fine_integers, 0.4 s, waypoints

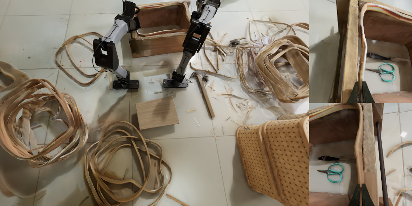R 406 -313 224, 65 26 -72, 12 -96 -25, 5. L 361 102 223, 70 -11 -70, 13 -95 28, 8. Camera -414 5 898, 28 -3 -96, -4 -100 2
40648,-31300,22393,-26785,-374,-10149,479,36076,10204,22350,26951,3413,10920,762

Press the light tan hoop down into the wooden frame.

40591,-31211,21156,-26794,-388,-10145,428,36067,10190,21249,26951,3413,10920,691
